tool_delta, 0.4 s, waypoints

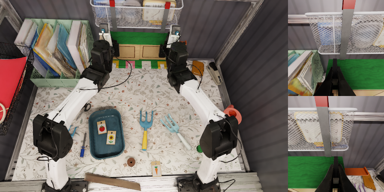R 146 561 592, -3 10 100, 100 1 3, 10. L -128 561 584, -2 10 99, 100 1 2, 10. Camera 908, 5 89 46, 100 -5 0

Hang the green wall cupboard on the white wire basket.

R486497508501502500490 L487501506500502500490
